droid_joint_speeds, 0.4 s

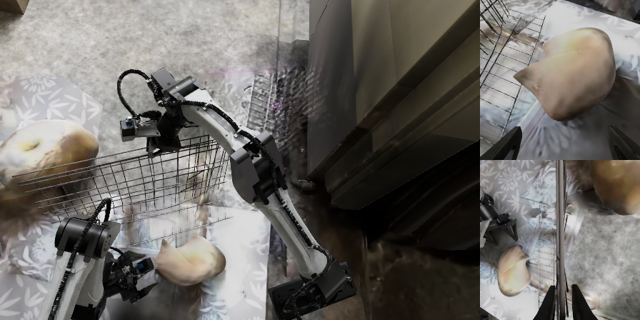R joints 22 160 143 -70 -33 -62, 457 -17 319, -17 52 -84, 98 -3 -21, 17. L joints -30 178 43 84 37 37, 192 68 94, 12 -78 -62, -99 -16 0, 84. Camera 50 28 1273, 31 -26 -91, -31 -94 16

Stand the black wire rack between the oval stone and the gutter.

[0.00, 0.00, 0.02, -0.01, 0.02, 0.01, 1.00, 0.00, 0.00, 0.00, 0.00, 0.00, 0.00, 0.10]
